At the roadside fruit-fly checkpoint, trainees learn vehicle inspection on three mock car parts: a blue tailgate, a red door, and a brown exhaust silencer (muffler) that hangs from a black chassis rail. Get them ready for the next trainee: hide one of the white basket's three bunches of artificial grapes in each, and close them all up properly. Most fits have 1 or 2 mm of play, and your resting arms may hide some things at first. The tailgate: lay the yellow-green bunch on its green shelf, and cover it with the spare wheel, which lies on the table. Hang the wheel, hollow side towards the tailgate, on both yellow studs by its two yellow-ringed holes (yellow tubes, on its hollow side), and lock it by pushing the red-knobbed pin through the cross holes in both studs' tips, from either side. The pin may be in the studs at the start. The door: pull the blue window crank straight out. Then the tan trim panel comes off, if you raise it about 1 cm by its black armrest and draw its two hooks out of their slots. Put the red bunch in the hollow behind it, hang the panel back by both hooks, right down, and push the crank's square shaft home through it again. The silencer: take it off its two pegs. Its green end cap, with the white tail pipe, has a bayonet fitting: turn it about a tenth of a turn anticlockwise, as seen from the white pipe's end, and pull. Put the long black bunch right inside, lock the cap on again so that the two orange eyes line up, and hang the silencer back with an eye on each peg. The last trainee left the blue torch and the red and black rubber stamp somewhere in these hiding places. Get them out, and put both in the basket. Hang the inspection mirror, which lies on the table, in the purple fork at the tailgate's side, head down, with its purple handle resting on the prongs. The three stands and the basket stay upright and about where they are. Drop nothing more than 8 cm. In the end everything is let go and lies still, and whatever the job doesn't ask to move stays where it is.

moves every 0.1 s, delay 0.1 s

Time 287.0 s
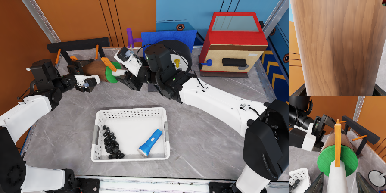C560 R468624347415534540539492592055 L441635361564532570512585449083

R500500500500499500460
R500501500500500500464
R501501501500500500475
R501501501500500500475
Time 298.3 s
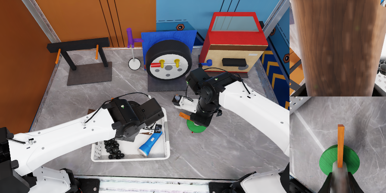C560 R545661313501600502548498588026 L475652311479586546477542412083

L492493506509502533490
L493492506509502533490
L493490505509503533490
L487488504507502527490
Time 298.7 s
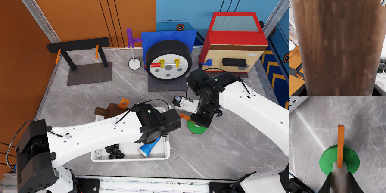C560 R545662312501600501548498587026 L480653312463576553466543416083

L483488503505502522490
L480487503504501518490
L481487504503501517490
L483488504503502516490
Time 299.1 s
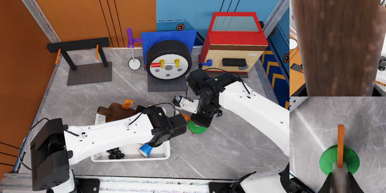C560 R545662312501600501549498587026 L480653312458573555464542417083

L484489504503502516490
L484492503502502515490
L486493501501502513490
L488493500500501509490
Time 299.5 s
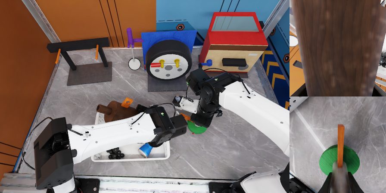C560 R545662312501600501549498587027 L478652313453567557460541418083

L491494499500501506490
L494496498499500504490
L497499498
hold
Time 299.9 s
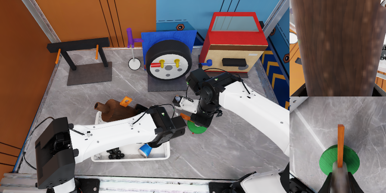C560 R545662312501600501549498587027 L476650313450564558457539419083

hold
L501502499
L501502500
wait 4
R499507500 L494498500500500499490
R498513500 L487496501501500498490
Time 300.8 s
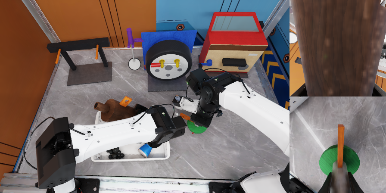C560 R545662313501600502549498587027 L476650313449564558457539419083

R499519500 L482494500
R500524497 L478491499
R501523496 L477488501
R500521496 L478488502
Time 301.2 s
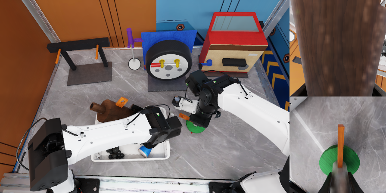C560 R544666313501600503549497587027 L471649313450565557458539418083

R500516496 L478490501
R501514495 L479490501501501499490
R501512495 L478490501
R501510494 L479489502501501498490
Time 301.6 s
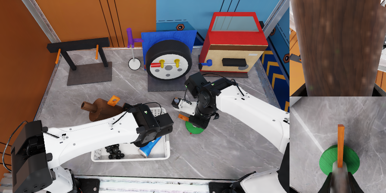C560 R544668314500600504549497587027 L465647312450566556458539418083

R501509494 L478488501
R502509493497499498490 L477488500
R502509493497499498490 L478488500501501498490
R502509493497499498490 L479488501500501497490
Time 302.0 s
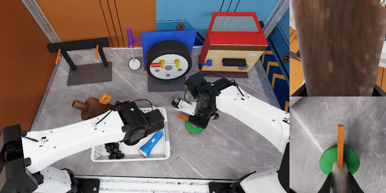C560 R544668314500600504549497587027 L460644312451566556459539418083

R502507494 L479485501500500494490
R501504497 L479483500498499491490
R501501499500500500530 L480480498496498485490
R500500500500500500530 L481477497494498481490
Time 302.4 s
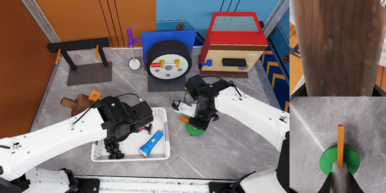C560 R545670313501600502549498587028 L453638313453569555464542417083

R500500499500500500525 L485475497493498478490
L489472498493498476490
L496482498494500482490
L502493497496502489490
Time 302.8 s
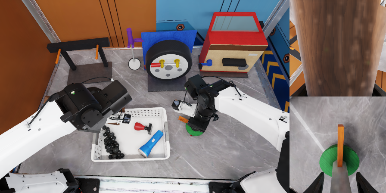C560 R545670313501600502549498587055 L446628314466581548480544412083

L506501497497504494490
L506502498498504495490
L506501500500503495490
L505500501500502495490
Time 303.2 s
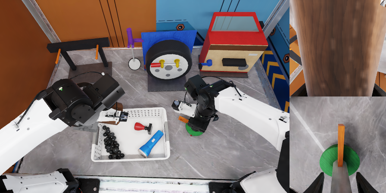C560 R545670313501600501549498587055 L446629313468583545479541411083

L505499501501502496490
L503499501501501497490
L502499502
L501500502
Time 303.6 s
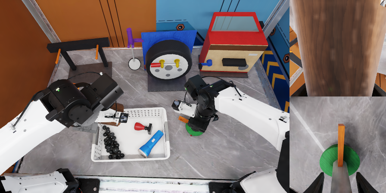C560 R545671313501600501549498587055 L447629312471584545478540411083

hold
hold
hold
hold
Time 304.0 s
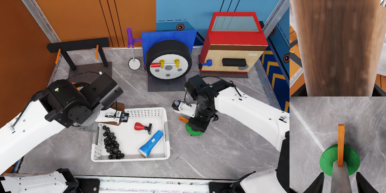C560 R545671313501600501549498587055 L447628312472584546479541412083

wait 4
R499480501 L503503509505495492490
R497461501 L507505518509489483490
R482450504502503503507 L510504526513485476490
R468448505505506506507 L515501532516484471490
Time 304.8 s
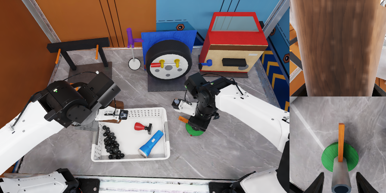C560 R544665313501600502549498587056 L446630315474584547487545412083

R449461499504511509500 L517498535517484469490
R435473495502516513500 L518495538518485468490
R424482495500519516500 L517489540520485467490
R418490497499521517500 L516485542521486467490
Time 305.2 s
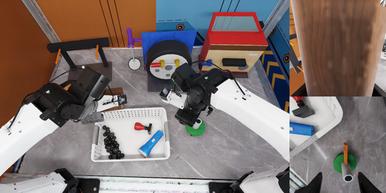C560 R524651313490599510555497583061 L447632324488582556518557420083

R415500499497521517500 L514479542523487467490
R411504500497520518500 L512474544524488467490
R410509500496519518500 L509468543526489466490
R409512500496518518500 L507463543527490466490
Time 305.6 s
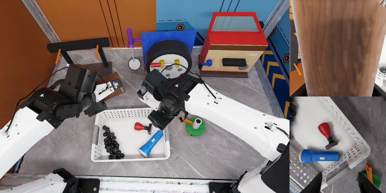C560 R499653310479597509567508574061 L446631334499574567545561434083

R409515496495516518500 L504457542529491467490
R410517492494515518500 L502451541531492467490
R412517487493514518500 L499445537533493468490
R413516483492514518500 L496440534534494468490
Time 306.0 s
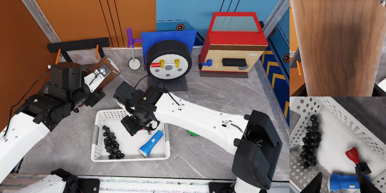C560 R474660305467594507573521565061 L443626343506558581568557454083

R437509491495511514500 L493435529536496470490
R461502499497508511500 L490432526537497471490
R480496508499506508500 L497442519530500478490
R487495512500504506500 L505451513523503485490
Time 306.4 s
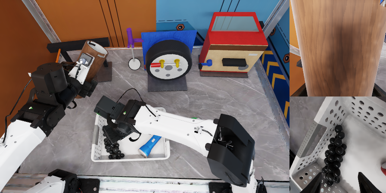C560 R461663299460592504575530559061 L436617349508536593584548474083

R489496511501503505500 L511459509517505490490
R490497511501502504500 L510467506514504493490
R491498510501501504500 L509472505512504495490
R494500507 L508473504511503496490
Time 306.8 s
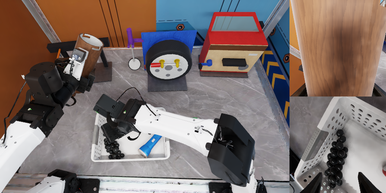C560 R459661301457590506575532558061 L437613350511530595586545476083

R497503503 L507476504510503496490
R499503500 L505480503508502497490
R500502499 L502485502506501498490
L501490501504500499490
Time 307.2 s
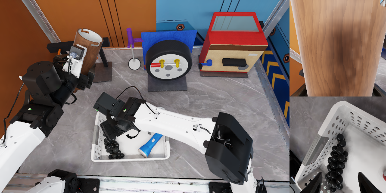C560 R458662302456590506575533557061 L438609351514524596587544477083

L500494500
L500498500
hold
hold
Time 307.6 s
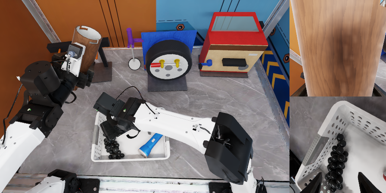C560 R458662302456590506575533557061 L439607352514520597587544478083

hold
R493513500
R486526500
R481537501
R481541502499500499500
R482532501
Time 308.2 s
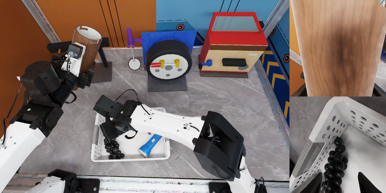C560 R456671304457590505575533557061 L439607351514520597587544478083

R482521500
R484511499
R487508499
R491505499
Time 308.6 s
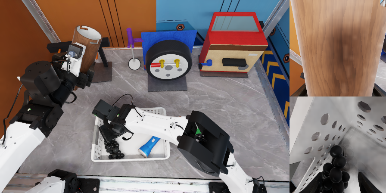C560 R451678305457590505575533557061 L439607351514520597587544478083

R495504498
R497502497
R497502497
R498502497
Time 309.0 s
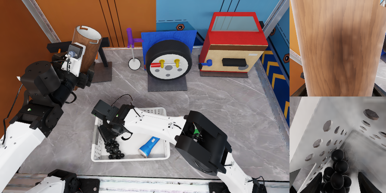C560 R451679305456590505575533557061 L439607351514521597587544478083

R498502496
R498502497
R499502498
R500502499500501500460
R500501499500500500460
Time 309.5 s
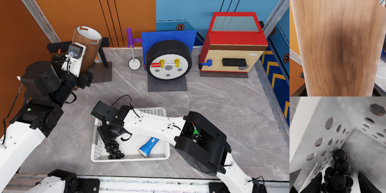C560 R450679304456590505575534557053 L439607351514521597587544478083

R500501500500500500460
R502502500500500499469
R502502500500500499469
R502502500500500499469
